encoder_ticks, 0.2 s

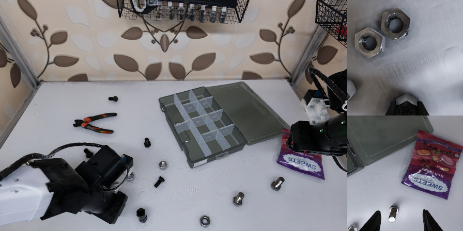R joints -8 74 58 -50 1 0, 296 -345 142, 40 -6 -91, -14 -99 0, 50. L joints -43 84 40 -33 -4 -15, 205 134 17, 20 -10 -97, -44 -90 0, 23. Camera 10 -13 571, 68 -2 -74, -3 -100 0
1963,2895,2713,1479,2056,2052,50,1562,3008,2498,1674,1999,1873,23

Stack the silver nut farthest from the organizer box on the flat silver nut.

1963,2895,2713,1479,2056,2052,49,1562,2997,2510,1647,1999,1873,11
